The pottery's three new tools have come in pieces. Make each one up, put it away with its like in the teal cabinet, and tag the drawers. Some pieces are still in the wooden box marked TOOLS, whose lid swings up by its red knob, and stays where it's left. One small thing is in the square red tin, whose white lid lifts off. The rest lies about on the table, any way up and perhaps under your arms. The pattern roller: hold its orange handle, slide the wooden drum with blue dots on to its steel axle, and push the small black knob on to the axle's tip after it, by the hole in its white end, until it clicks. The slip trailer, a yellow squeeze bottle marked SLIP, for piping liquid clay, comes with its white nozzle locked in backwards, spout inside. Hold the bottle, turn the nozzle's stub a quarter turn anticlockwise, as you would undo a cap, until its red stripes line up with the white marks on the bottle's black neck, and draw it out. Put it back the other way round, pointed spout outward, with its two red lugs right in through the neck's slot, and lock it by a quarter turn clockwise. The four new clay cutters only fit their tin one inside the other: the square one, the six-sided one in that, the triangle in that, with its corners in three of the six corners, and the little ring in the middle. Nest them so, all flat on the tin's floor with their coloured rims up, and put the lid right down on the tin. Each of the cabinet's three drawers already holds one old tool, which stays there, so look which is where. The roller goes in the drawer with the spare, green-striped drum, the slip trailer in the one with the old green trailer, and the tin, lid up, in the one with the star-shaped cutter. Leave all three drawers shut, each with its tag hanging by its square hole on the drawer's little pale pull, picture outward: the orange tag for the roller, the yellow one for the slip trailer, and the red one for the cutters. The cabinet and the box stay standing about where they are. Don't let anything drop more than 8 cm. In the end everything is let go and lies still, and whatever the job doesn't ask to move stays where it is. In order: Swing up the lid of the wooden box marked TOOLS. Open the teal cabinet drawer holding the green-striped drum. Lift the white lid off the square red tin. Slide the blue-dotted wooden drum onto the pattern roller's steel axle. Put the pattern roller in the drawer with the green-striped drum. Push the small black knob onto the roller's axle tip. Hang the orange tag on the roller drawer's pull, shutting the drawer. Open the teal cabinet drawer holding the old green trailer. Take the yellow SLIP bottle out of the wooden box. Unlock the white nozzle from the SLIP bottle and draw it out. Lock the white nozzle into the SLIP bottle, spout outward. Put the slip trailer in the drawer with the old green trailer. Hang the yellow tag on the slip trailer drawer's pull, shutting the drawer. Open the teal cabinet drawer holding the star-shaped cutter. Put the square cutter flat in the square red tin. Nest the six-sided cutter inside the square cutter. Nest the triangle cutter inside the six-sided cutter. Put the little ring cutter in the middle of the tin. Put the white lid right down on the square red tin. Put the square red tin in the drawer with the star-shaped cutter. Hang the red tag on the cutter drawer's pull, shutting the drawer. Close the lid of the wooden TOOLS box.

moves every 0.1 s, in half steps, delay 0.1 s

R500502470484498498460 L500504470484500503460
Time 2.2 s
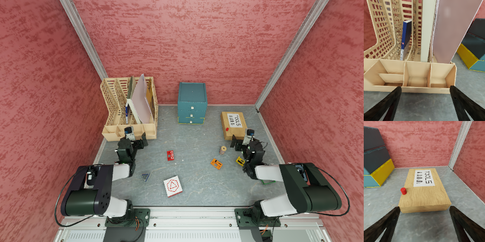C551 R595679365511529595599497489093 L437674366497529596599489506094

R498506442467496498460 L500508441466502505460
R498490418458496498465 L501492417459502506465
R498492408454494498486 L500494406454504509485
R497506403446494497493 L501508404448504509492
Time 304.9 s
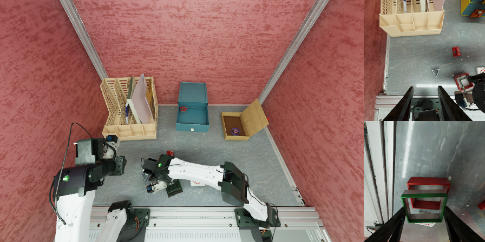C551 R494690298510599497465506594068 L437644310500586551600499500048

hold
hold
hold
hold
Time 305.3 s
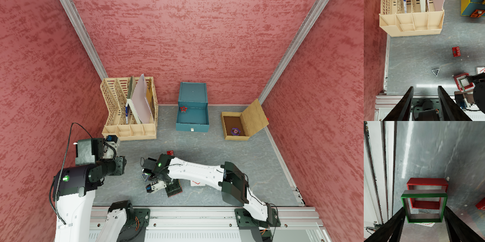C551 R493690298509600497465506594068 L437644310500586551600499500048

R500504500
R499506502
R499508504499502502490
R499510504
R499510504
R501510503
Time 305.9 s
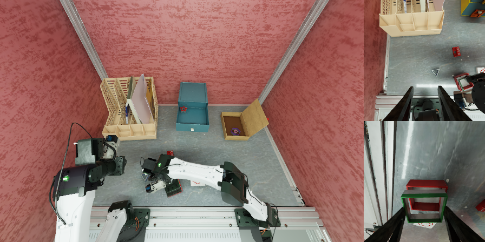C551 R492690298508600497465506594068 L437644310500586551600499500048

R503512503
R503512503
R501512503
R501510503
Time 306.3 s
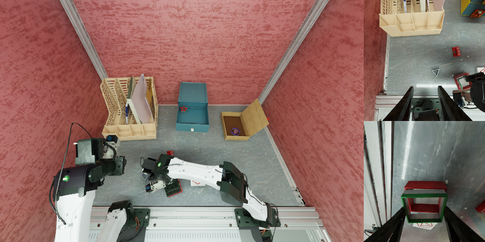C551 R492691298508600497466506594068 L437644310500586551600499500048

R499510502
R499512502
R501516503
R501518503
R502522501
R504526501
R506526500
R508526501
R508526501
R509526499
R509526499
R509526499
R509526499
R509526499
R509526499
R509526499
R511526500
R511526500
R511526500
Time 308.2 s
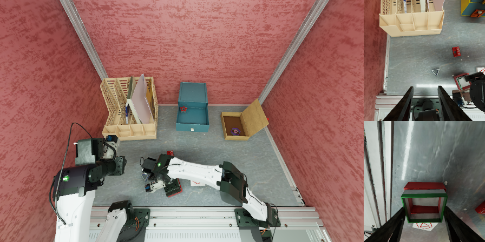C551 R491691299507600497466505594068 L437644310500586551600499500048

R511526500
R510526502
R511518500500500494490
R513510498498500493490
R511504500
R506496500
R504490501499500497490
R502484501
R500476500500500500490
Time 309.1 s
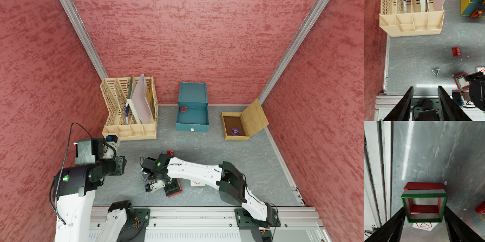C551 R491691299507600497466506594068 L437644310500586551600499500048

R496470501501500503490
R497474501
R503480499
R517478495
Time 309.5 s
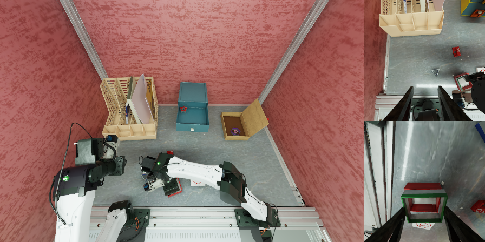C551 R490689299506600497466505594068 L437644310500586551600499500048

R526474493499500496490
R527472491
R531462490
R536454488503500499490
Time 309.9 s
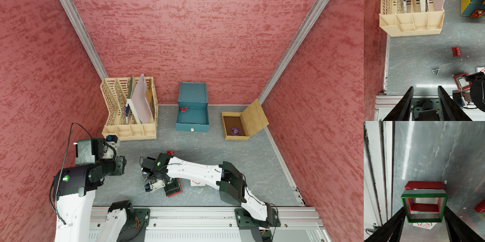C551 R492690299509600496466507594068 L437644310500586551600499500048

R531458490
R519464494
R511472500
R508476501
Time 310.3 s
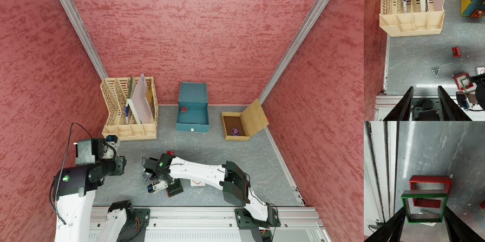C551 R495690297511599496466508594068 L437644310500586551600499500048

R503472503502502505490
R503470503504502506490
R501468503504502506490
R502468501504500506490
R504470501
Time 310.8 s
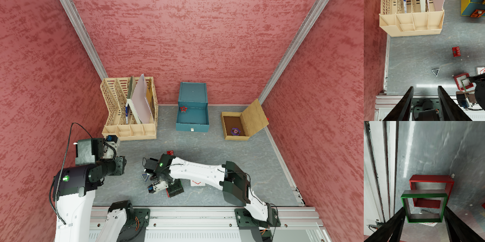C551 R496690297511599496466508594068 L437644310500586551600499500048

R504478501
R506490502
R506502502
R506508500
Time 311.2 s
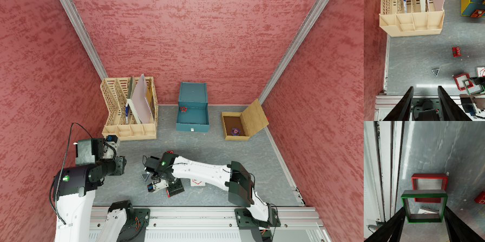C551 R495685298507600497466505594068 L437644310500586551600499500048

R504506499
R504506499
R502504501
R500504500
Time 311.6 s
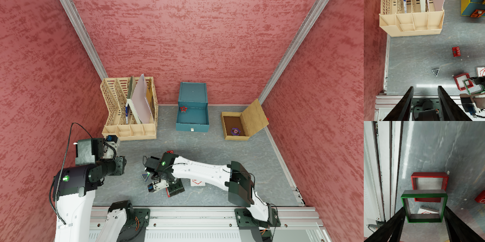C551 R496686298508600497466505594068 L437644310500586551600499500048

R500504500
R500504500
R498504499
R498504499
R494508498
R492510499
R488514498
R484516498
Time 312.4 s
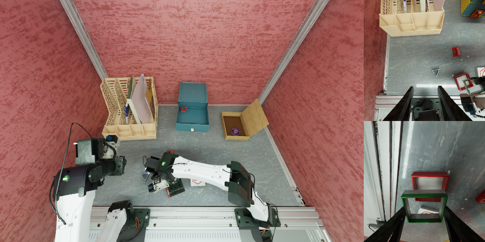C551 R496686298509600497466506594068 L437644310500586551600499500048

R481516499
R482514502
R486514503
R485514505
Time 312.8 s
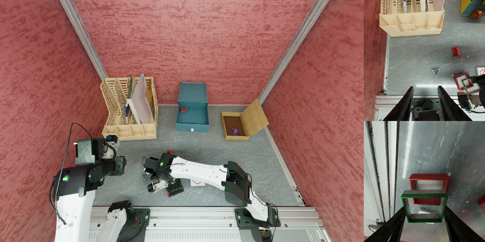C551 R496688298510599497466506594068 L437644310500586551600499500048

R485512505
R485510505
R486506503
R486504503
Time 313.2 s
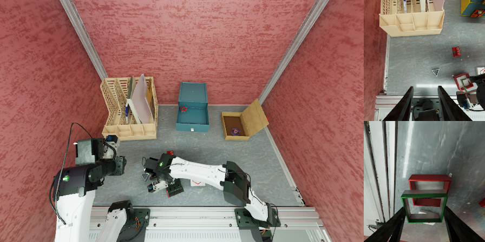C551 R496689298511599497467507594068 L437644310500586551600499500048

R486504503
R488504504
R490504503
R496502501
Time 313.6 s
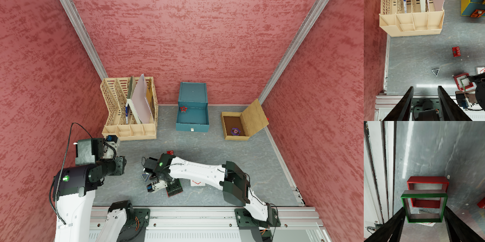C551 R494689298509600497466506594068 L437644310500586551600499500048

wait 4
R500502500
R497504501
R497508501
R497510501
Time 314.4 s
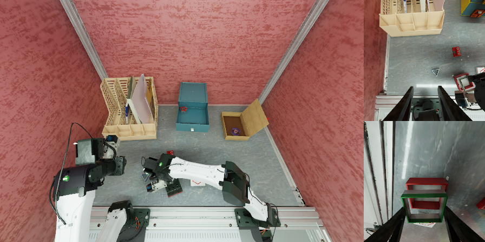C551 R494690298508600497466505594068 L437644310500586551600499500048

R497512501
R497512501
R499510502
R499510502
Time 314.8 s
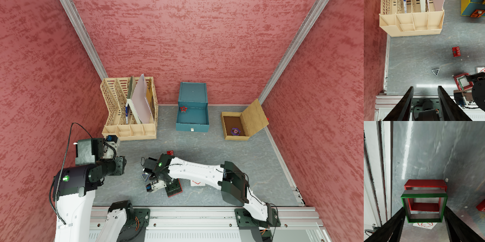C551 R493691299508600497466505594068 L437644310500586551600499500048

R497508501
R496508501
R495506502
R497506503
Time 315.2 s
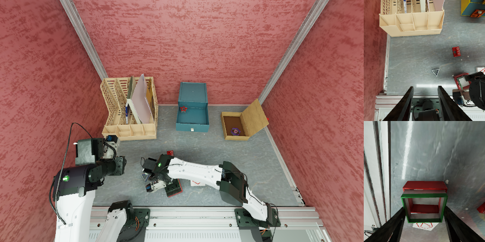C551 R492692299508600497466505594068 L437644310500586551600499500048

R499506502
R500508500
R501512498
R503516499
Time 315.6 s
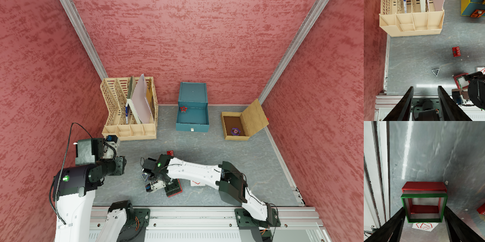C551 R492692299508600497466505594068 L437644310500586551600499500048

R504516499
R507514498
R507512498
R508510496
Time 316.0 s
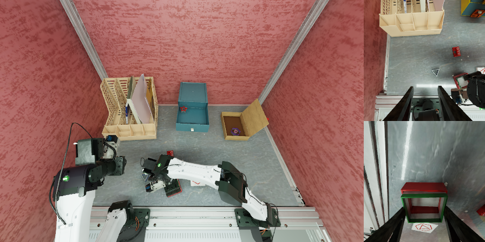C551 R492693299507600498466505594068 L437644310500586551600499500048

R507510498
R507508498
R507506498
R505504498
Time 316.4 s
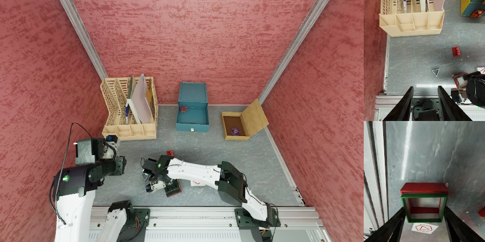C551 R492694299508600497466505594068 L437644310500586551600499500048

R503502497
hold
hold
R503500499499500497514
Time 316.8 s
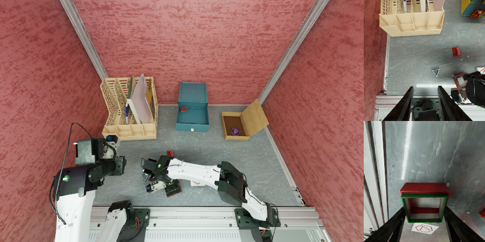C551 R492695299508600497466505594068 L437644310500586551600499500048

R503500499499500497510
R503500499499500497508
hold
hold
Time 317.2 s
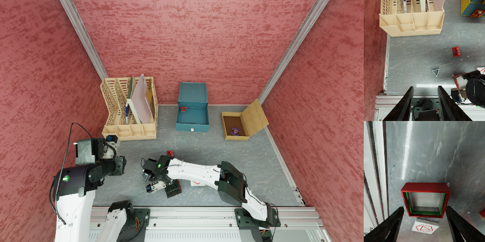C551 R492694299508600497466506594078 L437644310500586551600499500048

hold
R504488499
R510478497498500495500
R509464499
R506454502
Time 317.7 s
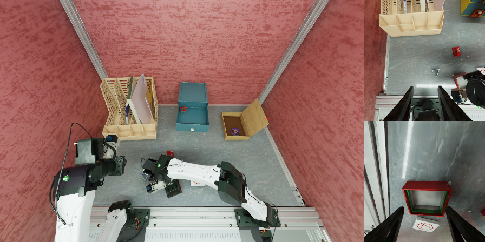C551 R493693299510599497466507594078 L437644310500586551600499500048

R507444505501500503500
R509438505
R509450505
R504458506
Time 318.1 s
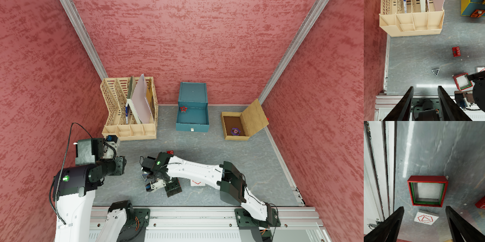C551 R493688299511599496466507594078 L437644310500586551600499500048

R503474503
R504478501
R499478502502500505500
R497478503502500507500
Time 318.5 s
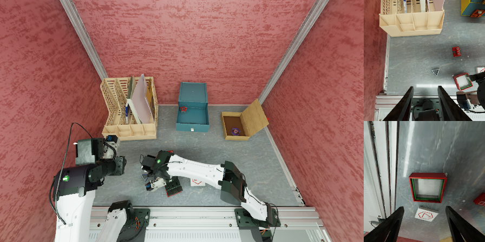C551 R494686299512599496466508594078 L437644310500586551600499500048

R497478503502500507500
R497480503502500507500
R497484501
R497494501
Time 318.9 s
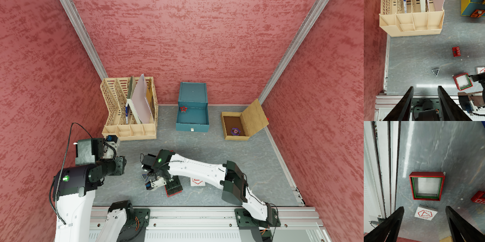C551 R494684299510599496466507594078 L437644310500586551600499500048

hold
R498506499
R498506499
R498506499
R498506499
R498506499
R498506499
R500506500
R500506500
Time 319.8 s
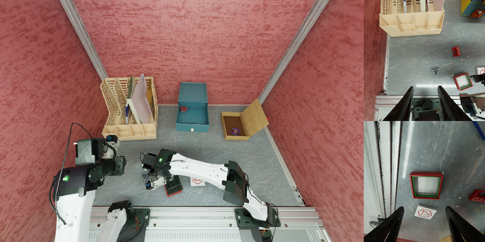C551 R494683299509600497466506594078 L437644310500586551600499500048

R501506498
R501506498
R503504499
R503504499
R503504499
R501504498
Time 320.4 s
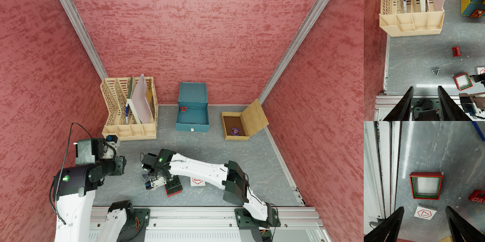C551 R493683300508600497466506594078 L437644310500586551600499500048

hold
hold
R525492513
R548482526501498503500
R546478525
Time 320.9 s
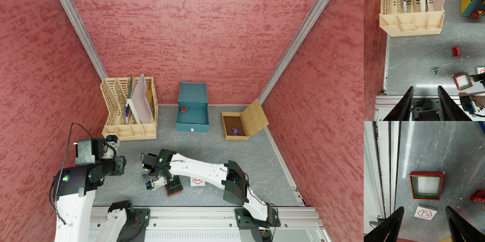C551 R496684300511599496466508594078 L437644310500586551600499500048

R547456530505498510500
R547448530506498513500
R566450530504498508500
R547460524502496507500
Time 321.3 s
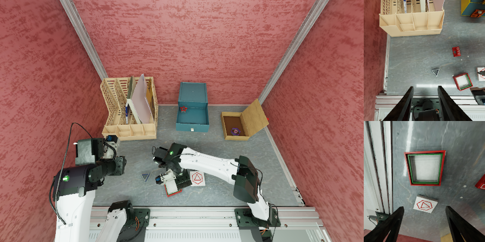C551 R506681304510599495468508594078 L437644310500586551600499500048

R550462527502498505500
R557464525
R573462527501498503500
R553462517
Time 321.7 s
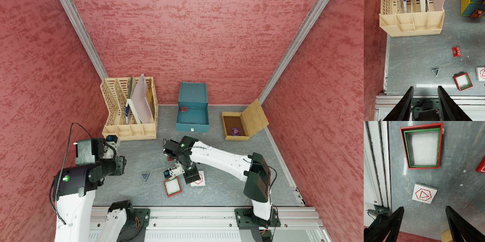C551 R515678309509599494469508595078 L437644310500586551600499500048

R557462525
R563466525503498503500
R577466528
R581466536503500503500
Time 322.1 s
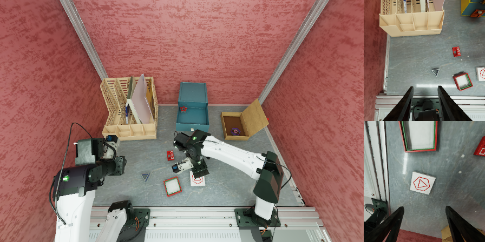C551 R524674314507600495470507595078 L437644310500586551600499500048

R580468544
R579476542502498501500
R576482543502498501500
R575488545502498501500
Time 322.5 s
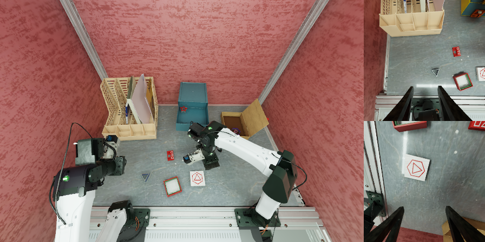C551 R536670322505600495474506596078 L437644310500586551600499500048

R575488546502498501500
R574488548504500501500
R571488550
R571490550504500501500
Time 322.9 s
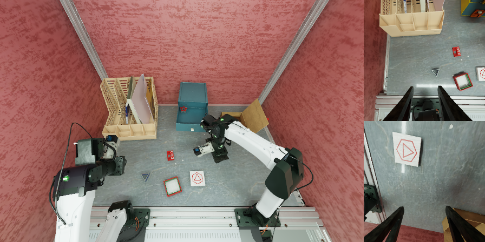C551 R549671331504600494478507597078 L437644310500586551600499500048

R571490551506500502500
R569490555506500500500
R567490556506500500500
R563492559504500499500
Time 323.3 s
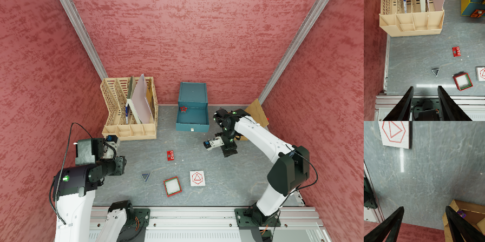C551 R561670339502600494482506598078 L437644310500586551600499500048

R565498560503500499500
R568500559501500498500
R569500555501500498500
R569496555501500498500
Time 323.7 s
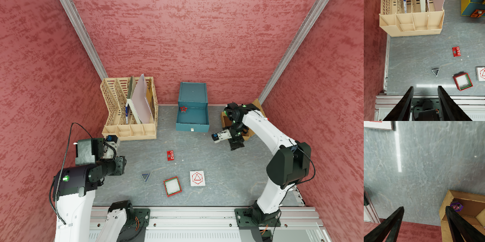C551 R572670349501600496486504599078 L437644310500586551600499500048

R568498548499502497500
R568498548497502497500
R568500546496504499500
R568500546496504499500
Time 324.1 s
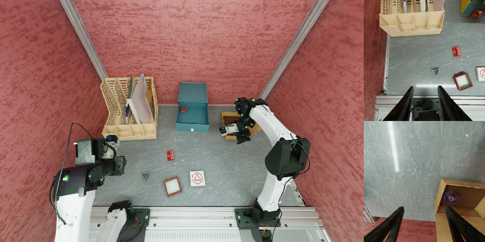C551 R583670359500600498490502600078 L437644310500586551600499500048

R563510549496504499500
R555518552496506499500
R550524557496506499500
R532518535
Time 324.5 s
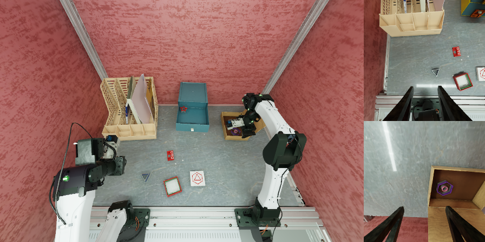C551 R594672369500600500496500600078 L437644310500586551600499500048

R524528534496504499500
R515534533496506499500
R516540544498508499500
R514540537496506499500
